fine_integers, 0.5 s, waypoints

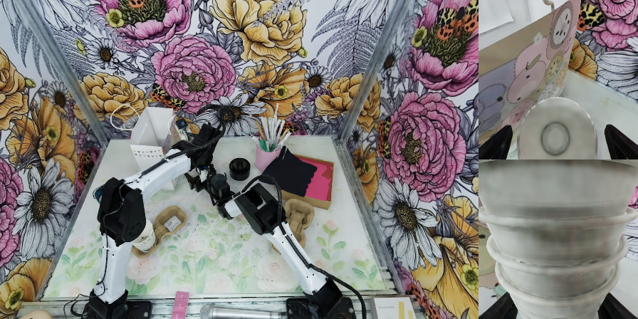R 519 121 65, 74 67 4, 67 -74 0, 76. L 520 128 201, 74 45 -50, 54 -84 4, 94. Camera -135 -59 896, 64 -1 -77, -2 -100 0
51872,12119,6451,-17533,-6824,-18230,7570,51987,12848,20121,-24183,-7401,-14148,9400

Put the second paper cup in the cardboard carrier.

51898,12141,6470,-17563,-6846,-18215,7396,52247,13010,18105,-24176,-7301,-13716,9416
